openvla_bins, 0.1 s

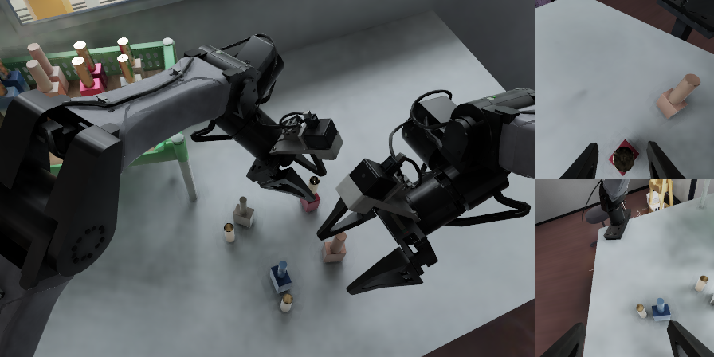R 86 91 491, -82 55 15, -32 -67 67, 76. L 69 5 639, 72 60 35, -42 78 -46, 46. Camera 627, 3 -50 -87

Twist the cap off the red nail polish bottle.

128 128 128 128 128 128 213 128 128 128 128 128 128 2
